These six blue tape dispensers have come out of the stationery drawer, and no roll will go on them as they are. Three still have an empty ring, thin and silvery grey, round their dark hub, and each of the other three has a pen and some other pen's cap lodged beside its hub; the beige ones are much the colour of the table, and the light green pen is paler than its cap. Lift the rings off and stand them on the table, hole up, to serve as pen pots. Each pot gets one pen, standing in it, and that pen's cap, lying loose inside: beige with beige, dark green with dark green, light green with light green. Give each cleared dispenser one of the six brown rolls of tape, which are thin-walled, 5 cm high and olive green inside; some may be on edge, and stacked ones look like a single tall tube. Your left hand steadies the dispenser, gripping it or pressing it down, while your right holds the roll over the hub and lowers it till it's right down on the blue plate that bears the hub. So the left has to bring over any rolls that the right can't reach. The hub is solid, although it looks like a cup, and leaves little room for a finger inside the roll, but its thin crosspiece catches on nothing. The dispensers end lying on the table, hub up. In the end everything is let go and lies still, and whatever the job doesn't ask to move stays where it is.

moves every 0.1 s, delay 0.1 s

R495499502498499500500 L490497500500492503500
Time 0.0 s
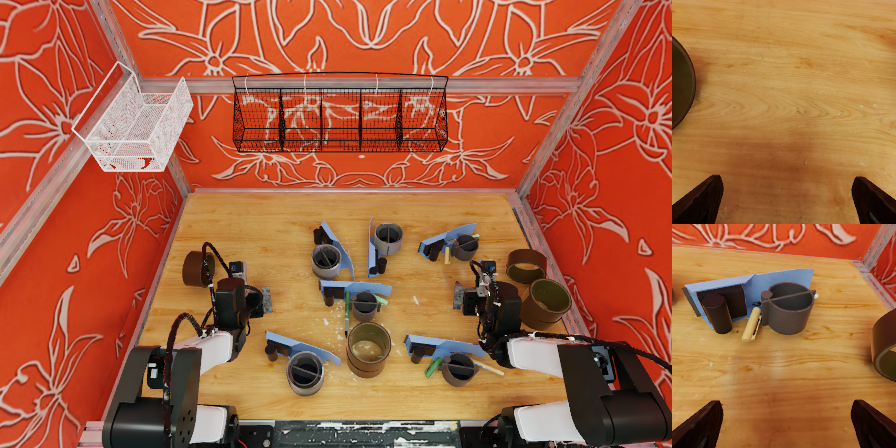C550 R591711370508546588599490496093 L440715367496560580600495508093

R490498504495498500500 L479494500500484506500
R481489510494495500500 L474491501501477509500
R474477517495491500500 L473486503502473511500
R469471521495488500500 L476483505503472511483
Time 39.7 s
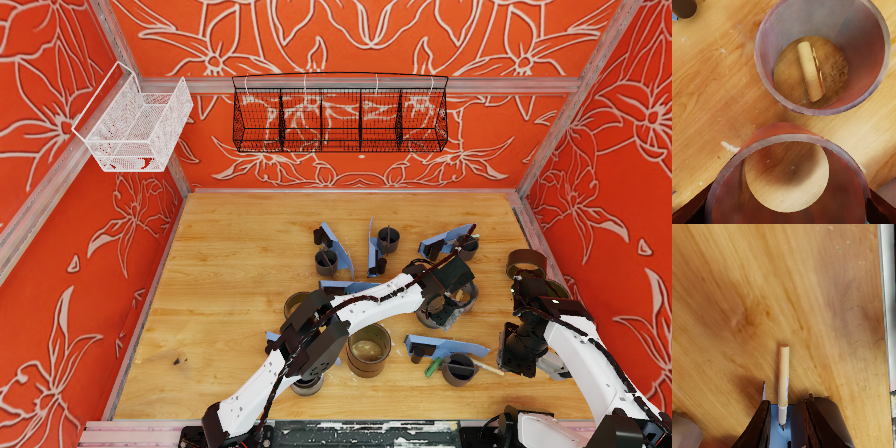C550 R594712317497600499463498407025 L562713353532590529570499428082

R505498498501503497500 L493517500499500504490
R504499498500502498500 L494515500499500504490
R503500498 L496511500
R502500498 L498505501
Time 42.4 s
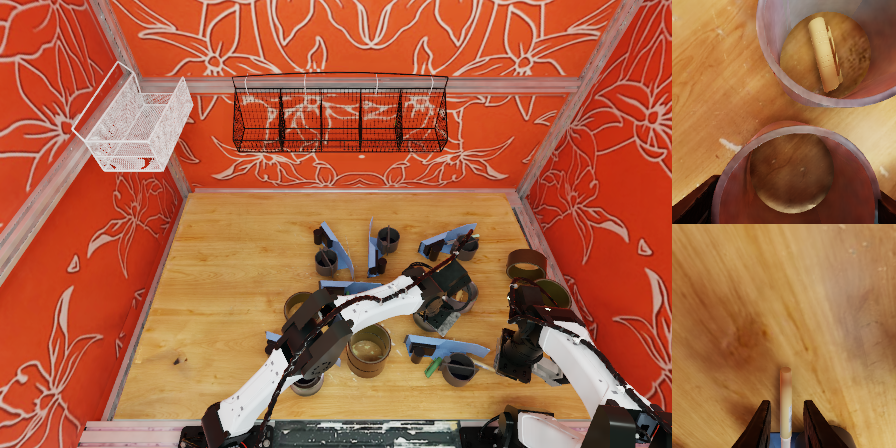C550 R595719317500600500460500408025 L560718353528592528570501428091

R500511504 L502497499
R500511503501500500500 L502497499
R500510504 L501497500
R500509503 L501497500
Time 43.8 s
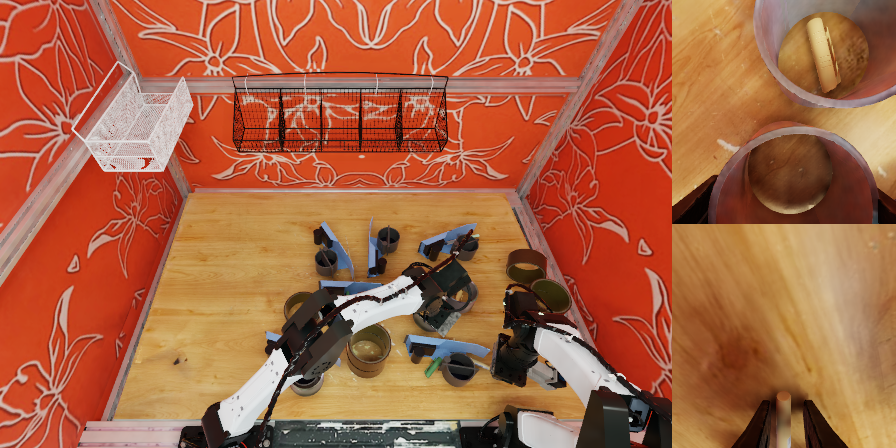C550 R595725316500600499460499408025 L560718353528592528570500428091

R500502501501500500476 L500498500
R499499498500500500492 L500498500
R499499498500500500492 L500498500
R499499498500500500492 L500498500
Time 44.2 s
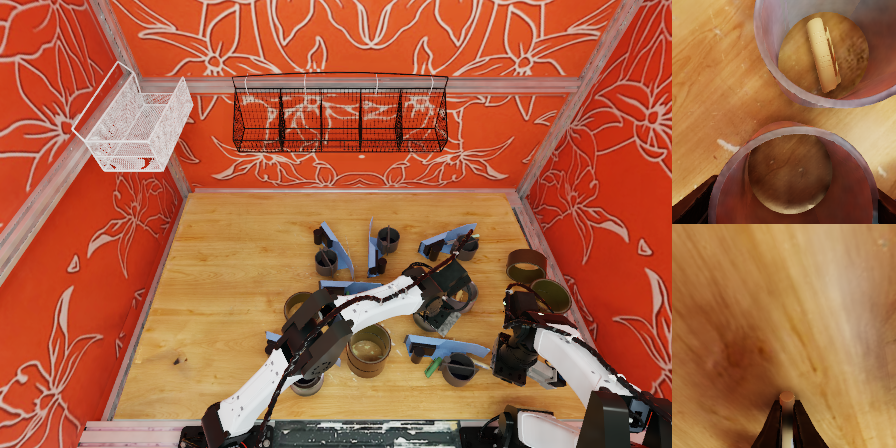C550 R595725317500600500460500408009 L560718353528592528570500428091

R500499498 L500498500
R500499498 L500497500
R500499498 L501497500
R499499498 L501497501
R500499498 L501498501
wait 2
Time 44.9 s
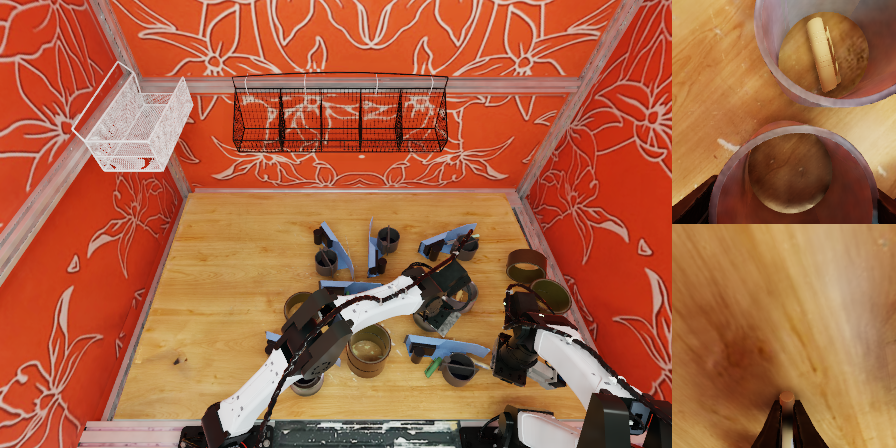C550 R595725317500600501460501408009 L560718353528592528570500428091

hold
L501498501
hold
hold
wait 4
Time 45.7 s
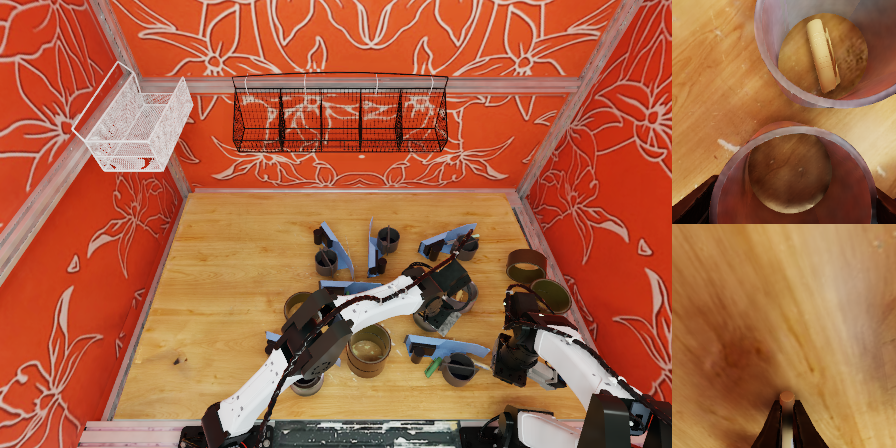C550 R595725316500600500460500408009 L561718353529591528570500428091

hold
hold
L499501499
R503490494499499500492 L494490495
R507481488498498500492 L489479491500499500500
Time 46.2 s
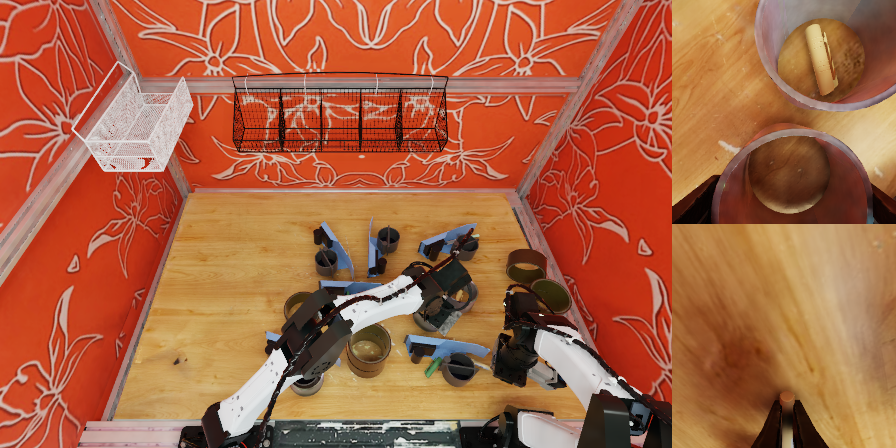C550 R595725316500600500460500408009 L561717353529591528570500428091

R510474489499498500492 L486467488
R511471491500497500492 L483460487501499499500
R508472493500497500492 L482465485500498500500
R506472493 L478475484498497502500
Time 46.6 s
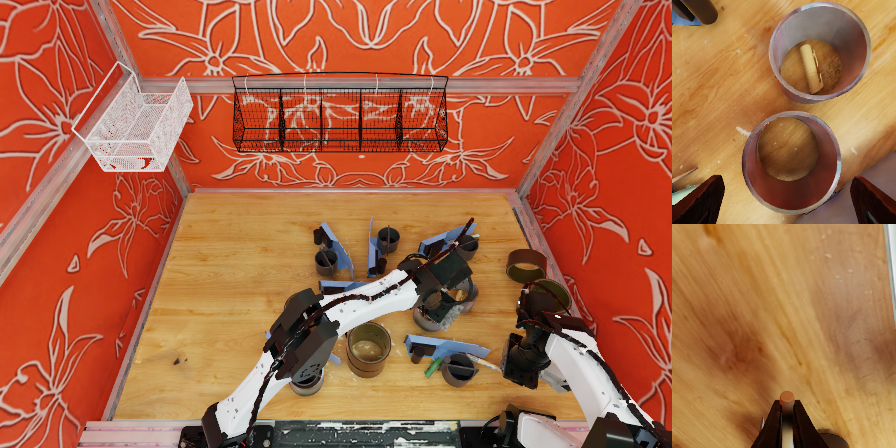C550 R599717314500600502459502409009 L558702351534589531570498429091

R505472495500497500492 L473484482496492504500
R507472496500498499492 L468489480494488505500
R508470504502497497492 L462491477492485505500
R509468512503496494492 L459490476492482505500
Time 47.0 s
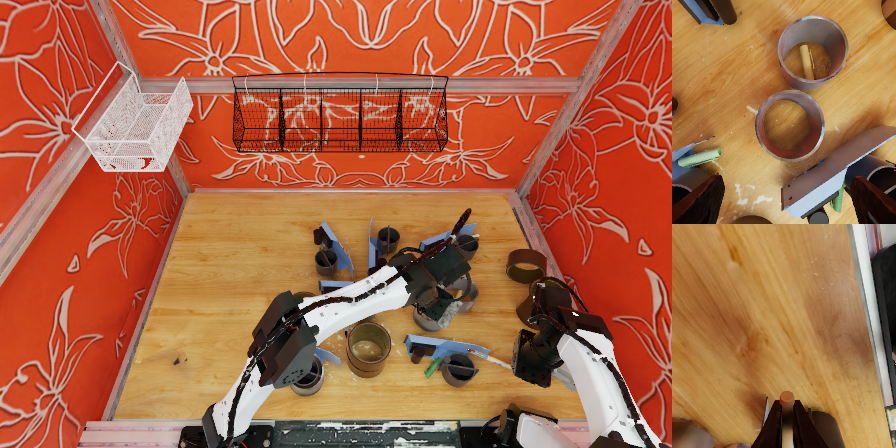C550 R601709313501600503459503409009 L553694346533590530575495434091

R507476511502496494492 L468497483494486505500
R506480519503493490492 L466502483494485505500
R505482526504490487492 L462508480492483505500
R505483526505492488492 L465512482493485506500
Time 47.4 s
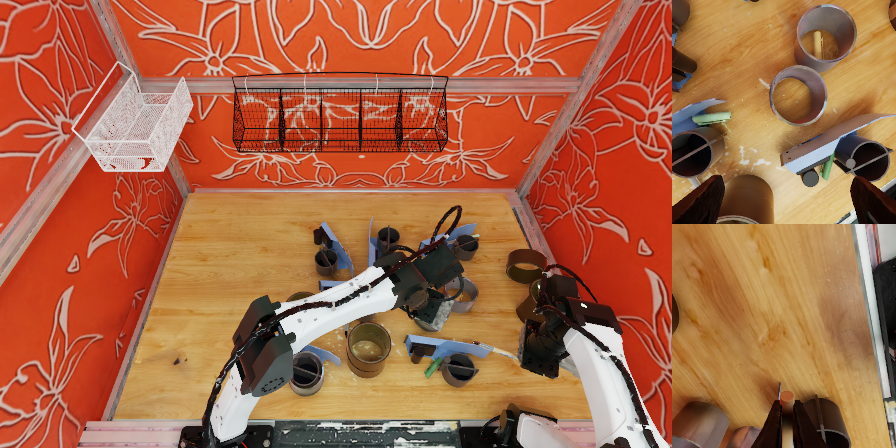C550 R602702316507600506465508407009 L544688341529591529583491445091

R507481532508492486492 L464508481493483505500
R508481536510490483492 L463507480493481504500
R506484531508492486492 L468512483493485505500
R507483534510492485492 L466512482493483505500
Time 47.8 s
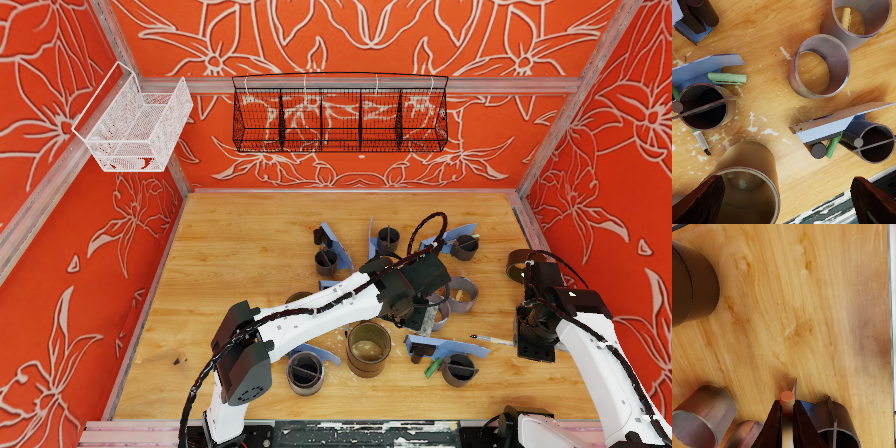C550 R602698323517598512478515404009 L534687335524593526591488459091

R507482537511490483492 L464513481492481505500
R505479542512486480492 L456516476490479506500
R504477546513485479492 L454514474489477506500
R505477546513485478492 L455514473489477506500
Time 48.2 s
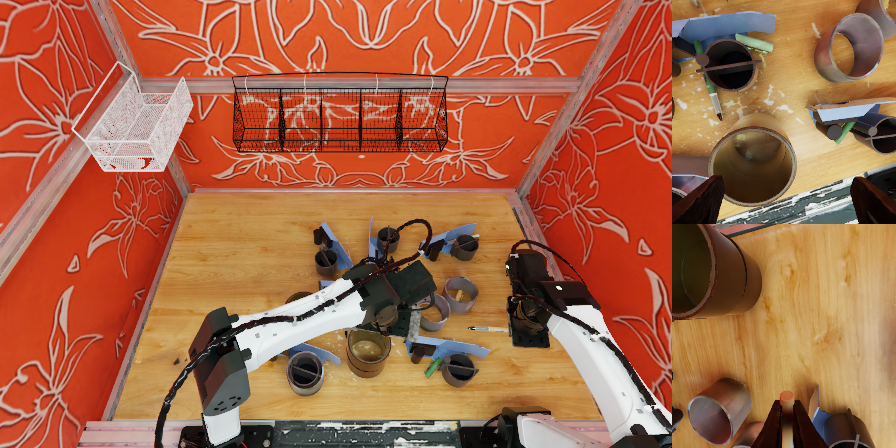C550 R602694332531593522495524403009 L523686328519595524597486479091

R505476547514484478492 L455516472488477506500
R504475547514484478492 L455519471487477506500
R503474547515484478492 L454520470487477506500
R502473548514484478492 L453521469487477506500
